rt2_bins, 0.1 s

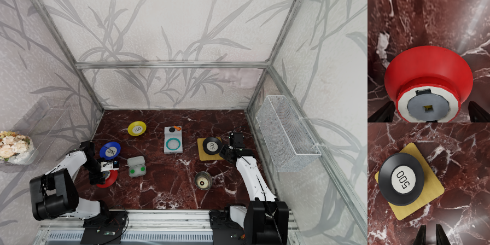R 296 -310 123, 48 0 -88, -49 -83 -27, 15. L 210 380 39, -1 0 -100, -95 -30 1, 89. Camera -107 -85 905, 63 1 -78, 1 -100 -1

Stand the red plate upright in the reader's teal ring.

0 128 128 128 128 128 128 215 128 128 128 128 128 128 11
